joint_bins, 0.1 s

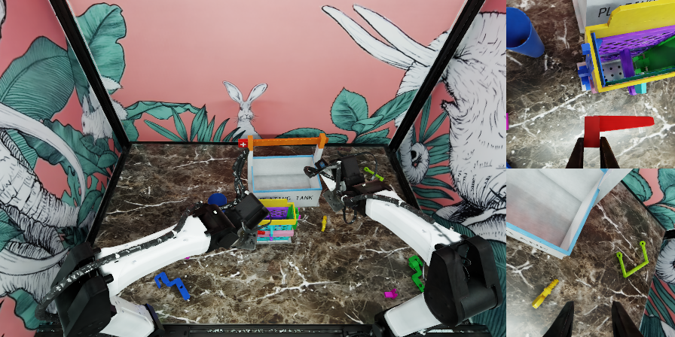R joints 19 87 63 -30 18 -21, 384 -228 160, 62 -12 -78, 40 -80 44, 35. L joints -52 82 65 -48 -15 -41, 234 67 160, 43 -15 -89, -17 -98 8, 13. Camera -136 48 887, 64 -1 -76, 0 -100 1

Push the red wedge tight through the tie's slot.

128 128 128 128 128 128 98 124 130 124 134 121 122 0
